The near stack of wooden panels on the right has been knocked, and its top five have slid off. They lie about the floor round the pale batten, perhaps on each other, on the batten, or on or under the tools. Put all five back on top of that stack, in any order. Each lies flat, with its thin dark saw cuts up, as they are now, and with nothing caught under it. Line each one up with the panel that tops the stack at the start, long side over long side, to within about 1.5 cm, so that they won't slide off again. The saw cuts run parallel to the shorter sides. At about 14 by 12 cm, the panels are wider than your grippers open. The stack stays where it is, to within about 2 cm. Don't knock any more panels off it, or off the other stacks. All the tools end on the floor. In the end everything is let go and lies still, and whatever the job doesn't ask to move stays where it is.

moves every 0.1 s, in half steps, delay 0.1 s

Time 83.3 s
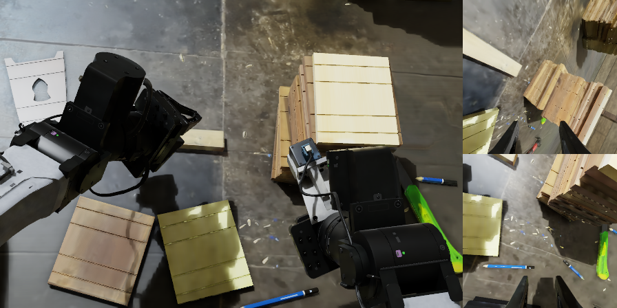C566 R553677300503592538588480542030 L510686335567563538544424548044

R458524500508450485507 L461534452481520468500
R456528500508448485507 L462530454487518469500
R456528500508448485500 L466524458493518469500
R454530497507448487505 L474522461499516472500
R454532497509448487500 L477522466502514476500
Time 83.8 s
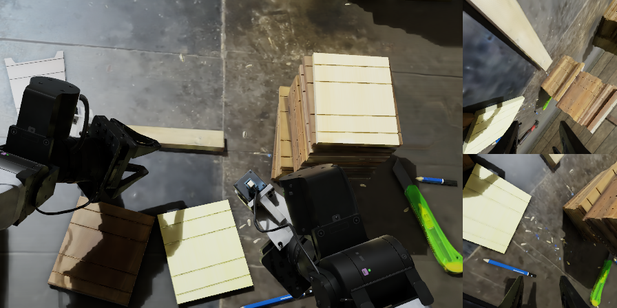C566 R544684298498592539570474567040 L498695329576558529535426557044

R454534495509450489505 L485526470504514480500
R452534493511450489500 L488530475506512484500
R452536493511448489506 L498526482505512488500
R451536491511448489500 L504524482503510490500
R453538489513450489500 L509512489503510492500
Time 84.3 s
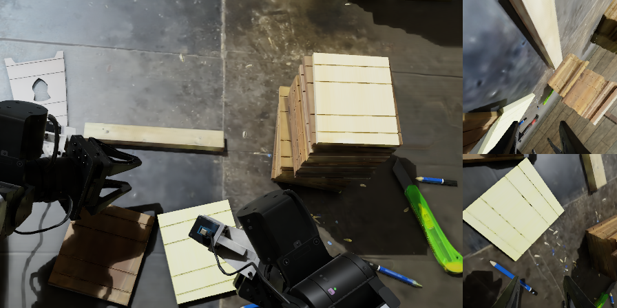C566 R536693294491592538541468585048 L493701325580553528530423557044

R451538487513450489500 L509506489503510494500
R466522495511466493500 L509506489501510494500
R470518497511468495500 L507506489501508494500
R472516497511470495500 L507506489498508496500
R471524489509468495500 L507508487498508496500
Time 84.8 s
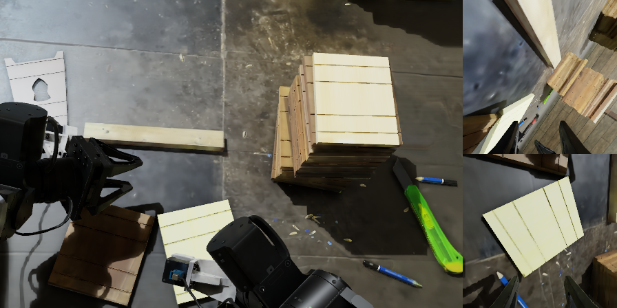C566 R528700290484591539513462592049 L494701325581550529529422555044

R479516494509476495500 L505510486496506496500
R482508498508482497500 L503506490498506498500
R484508498508484499500 L503502494
R484510494506482497500
R487512493506484497500
